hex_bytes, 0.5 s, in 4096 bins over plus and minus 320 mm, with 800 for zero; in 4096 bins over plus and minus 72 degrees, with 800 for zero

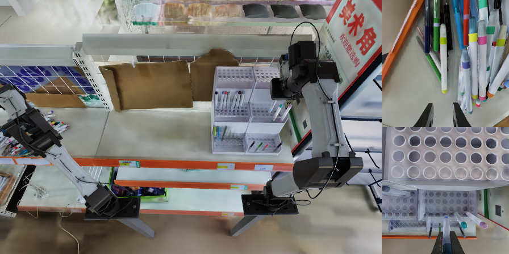R 307 580 514, 2 88 47, 100 -2 -1, 9. L -663 799 499, -6 100 -2, -56 -1 83, 25. Camera 888, -1 84 54, 100 1 0

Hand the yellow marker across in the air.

7FD7FF7FE801804801FFF8007FE803804801804B7B
